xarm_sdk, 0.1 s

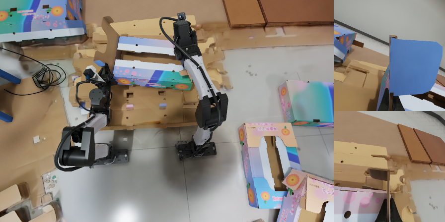R 502 -206 312, 83 -31 -47, -15 -93 35, 3. L 386 191 262, 98 -8 17, -14 -90 41, 3. Camera -151 -29 1017, 36 -6 -93, -8 -100 3
right.set_servo_cartesian([501.7, -205.8, 311.9, 143.5, -54.1, 21.8])
right.set_gripper_position(26)
left.set_servo_cartesian([385.7, 191.4, 261.9, 67.8, -63.5, 105.5])
left.set_gripper_position(28)

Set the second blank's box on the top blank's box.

right.set_servo_cartesian([505.7, -207.1, 309.5, 141.0, -52.7, 23.9])
right.set_gripper_position(0)
left.set_servo_cartesian([388.7, 192.2, 260.0, 68.5, -63.1, 104.8])
left.set_gripper_position(0)
